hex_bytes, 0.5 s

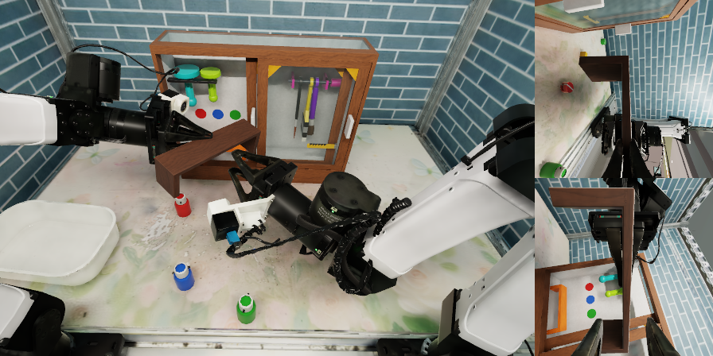R -41 291 348, -74 -18 65, 19 -98 -6, 38. L -100 274 399, 98 19 8, 19 -98 -5, 8. Camera 522, 2 68 74, 100 -3 0

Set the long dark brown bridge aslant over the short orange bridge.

80580883780080080095B8067F080680F8057FDFFF
